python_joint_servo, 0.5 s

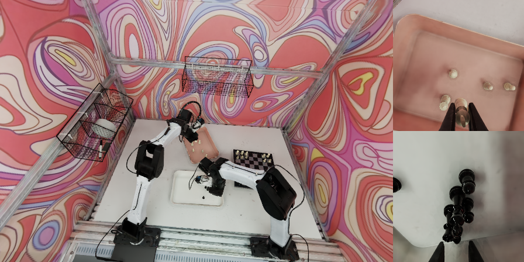R joints 49 114 78 -60 3 -25, 226 -57 30, -4 -10 -99, 96 -28 -1, 24. L joints -18 134 118 -45 19 27, 523 84 100, 33 -44 -84, -76 -65 5, 13. Camera -93 53 882, 65 3 -76, 7 -100 3
right.servo_j([0.856, 1.998, 1.358, -1.038, 0.044, -0.444])
right.gripper.move(0.024)
left.servo_j([-0.309, 2.340, 2.052, -0.789, 0.326, 0.465])
left.gripper.move(0.013)

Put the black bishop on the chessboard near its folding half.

right.servo_j([0.854, 1.997, 1.342, -1.015, 0.038, -0.454])
right.gripper.move(0.025)
left.gripper.move(0.010)
